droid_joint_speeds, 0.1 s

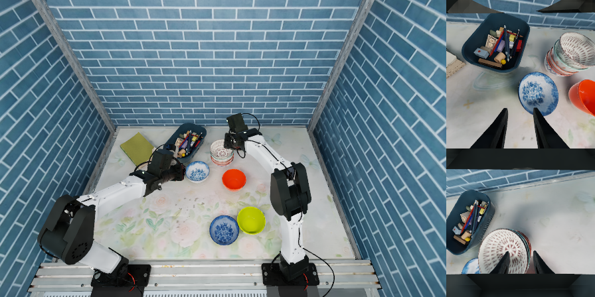R joints 23 117 102 -37 5 24, 508 -109 152, 60 15 -78, 1 -98 -19, 40. L joints -26 89 54 -8 -4 -19, 387 123 121, 68 -26 -69, -18 -96 20, 40. Camera -127 -58 883, 64 -1 -77, -1 -100 0

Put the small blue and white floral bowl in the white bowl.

[0.01, -0.22, 0.15, -0.39, -0.03, -0.01, 0.56, 0.00, -0.01, 0.00, -0.01, 0.00, 0.00, 0.57]
